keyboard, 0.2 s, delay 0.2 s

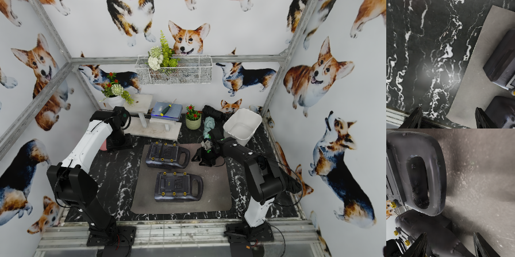R 14 800 446, -66 75 3, 75 66 -6, 52. L -347 688 448, -14 99 8, 95 11 28, 59. Camera 880, -1 76 65, 100 1 0

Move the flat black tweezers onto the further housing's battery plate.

esc
